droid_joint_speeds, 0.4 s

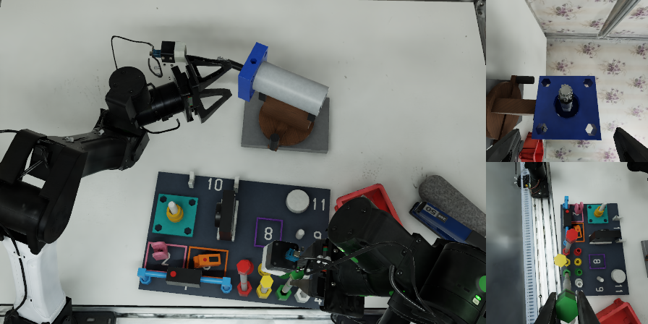R joints 57 55 75 -77 -16 -22, 72 -106 282, 8 59 -80, 99 -12 0, 18. L joints -20 121 60 57 46 -90, 441 10 157, 40 -92 -4, 5 -2 100, 89. Camera -23 -23 990, 34 0 -94, 1 -100 1

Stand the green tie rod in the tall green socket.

[-0.02, -0.04, -0.07, 0.03, -0.02, -0.01, 1.00, 0.00, 0.00, 0.00, -0.01, 0.00, 0.00, 0.00]
